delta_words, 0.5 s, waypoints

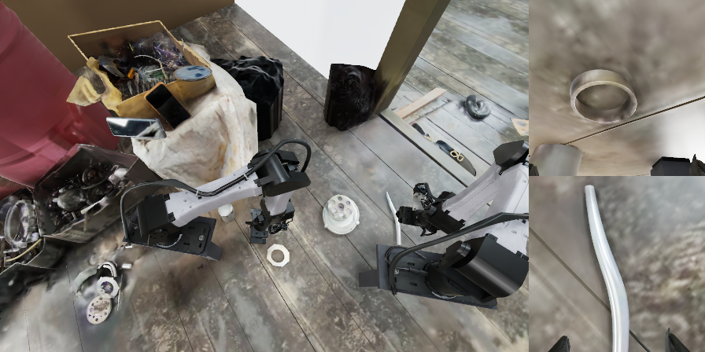R 501 909 268, 5 92 39, 99 1 -17, 58. L -111 930 228, -35 94 0, 1 0 -100, 92. Camera 1001, -7 89 45, 100 7 0

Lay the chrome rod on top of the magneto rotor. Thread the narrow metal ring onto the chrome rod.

R left 4 down 61 near 20 tipnear 7 tipleft 1 close 1 L left 2 down 49 away 5 tipaway 0
